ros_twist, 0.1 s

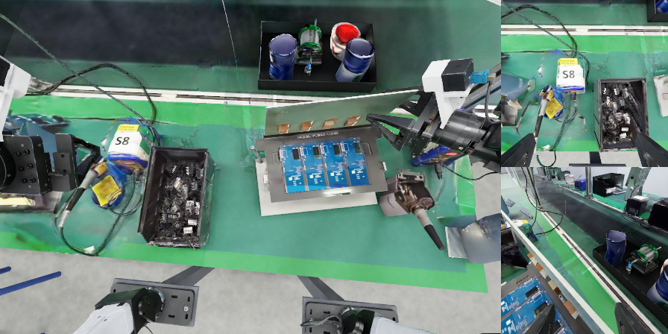R 417 -218 229, 48 82 -32, 85 -53 -6, 58. L 273 278 313, 47 0 -88, 0 -100 0, 95. Camera 186 -17 626, 25 6 -97, 8 -100 -4

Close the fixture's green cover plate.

right_twist: {linear: {x: -0.097, y: -0.009, z: -0.018}, angular: {x: -0.55, y: -0.48, z: 0.03}}
right_gripper: {position: 0.058}
left_twist: {linear: {x: 0.000, y: 0.000, z: 0.000}, angular: {x: 0.00, y: 0.00, z: 0.00}}
left_gripper: {position: 0.095}
